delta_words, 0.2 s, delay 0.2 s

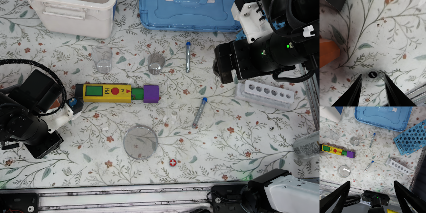R 209 451 264, -9 94 32, 96 0 28, 93. L -199 677 153, 7 100 5, 67 -1 -75, 45. Camera 694, 11 93 35, 99 -11 0

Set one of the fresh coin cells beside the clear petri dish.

R right 0 L right 2 away 4 tipright 1 close 1
